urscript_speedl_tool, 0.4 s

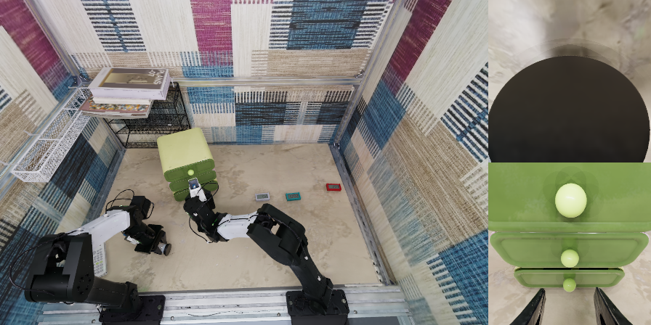R -191 782 482, -33 32 89, 94 -1 35, 51. L -316 874 293, 29 95 -9, 23 2 97, 34. Camera 904, 0 78 63, 100 0 0

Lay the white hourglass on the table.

speedl(in_tool([0.000, 0.000, 0.000, 0.00, 0.00, 0.00]), a=5) # right
rq_move(119) # right
speedl(in_tool([0.000, -0.001, -0.001, 0.01, 0.00, -0.01]), a=5) # left
rq_move(255) # left
